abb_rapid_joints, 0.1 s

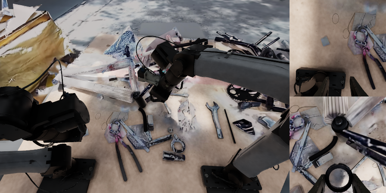R joints 44 95 80 -52 -7 -21, 266 -24 158, 19 36 -91, 91 -41 3, 44. L joints -67 44 51 -90 -19 -72, 88 244 164, 35 3 -94, 10 -100 1, 36. Camera -84 -5 583, 63 5 -78, 5 -100 -2
T_ROB_R: MoveAbsJ [43.7,95.4,80.4,-52.2,-7.4,-20.9], vmax, fine, tool0;
T_ROB_R: g_MoveTo 44.0;
T_ROB_L: MoveAbsJ [-67.1,44.4,51.0,-89.8,-19.3,-71.6], vmax, fine, tool0;
T_ROB_L: g_MoveTo 35.7;

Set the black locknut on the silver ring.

T_ROB_R: MoveAbsJ [51.5,104.9,95.4,-54.5,3.3,-14.0], vmax, fine, tool0;
T_ROB_R: g_MoveTo 40.1;
T_ROB_L: g_MoveTo 35.8;
